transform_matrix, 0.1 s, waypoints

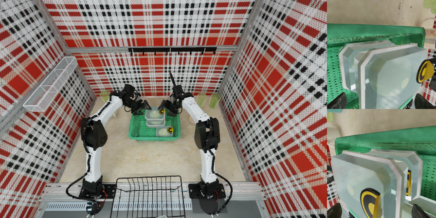R 450 -67 162, 19 64 -75, -7 -75 -66, 83. L 456 56 162, 13 -66 -74, 0 -75 66, 83. Camera -123 -72 866, 65 1 -76, 0 -100 -1
right matrix: 0.980 -0.073 0.188 0.450 -0.178 -0.750 0.637 -0.067 0.094 -0.657 -0.748 0.162; gripper: 0.083
left matrix: 0.992 -0.003 0.126 0.456 0.082 -0.747 -0.659 0.056 0.096 0.664 -0.741 0.162; gripper: 0.083

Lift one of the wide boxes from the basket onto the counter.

right matrix: 0.975 -0.054 0.215 0.452 -0.183 -0.743 0.644 -0.058 0.125 -0.667 -0.735 0.150
left matrix: 0.991 -0.029 0.132 0.457 0.067 -0.740 -0.669 0.047 0.117 0.672 -0.731 0.145; gripper: 0.084
